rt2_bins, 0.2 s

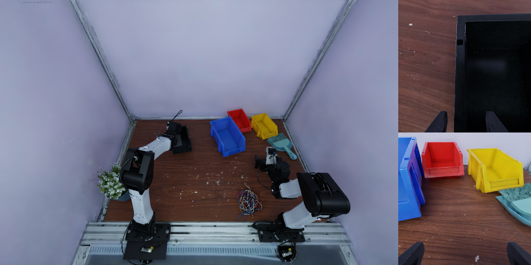R 365 -302 82, 95 3 -30, 5 -100 4, 91. L 474 238 81, 60 16 -79, 23 -97 -2, 41. Camera -124 56 881, 64 2 -77, 1 -100 -1

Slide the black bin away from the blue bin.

0 128 128 128 128 128 128 0 131 129 124 128 128 128 142
